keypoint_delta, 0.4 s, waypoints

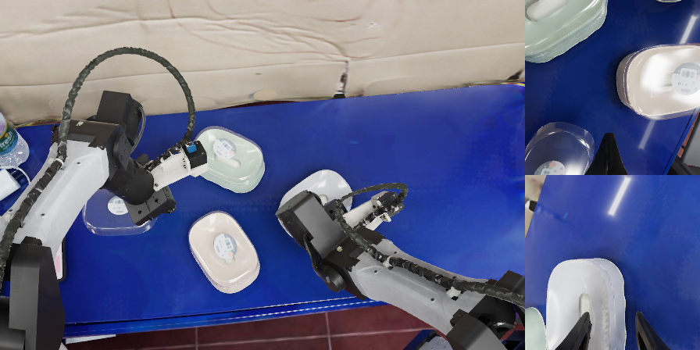R 129 891 307, 17 78 60, 54 44 -72, 42. L -155 851 313, 36 93 -2, 46 -19 -87, 0. Camera 932, 0 92 40, 100 0 0

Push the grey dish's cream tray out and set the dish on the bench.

R500508503493499503499503497 L500500500
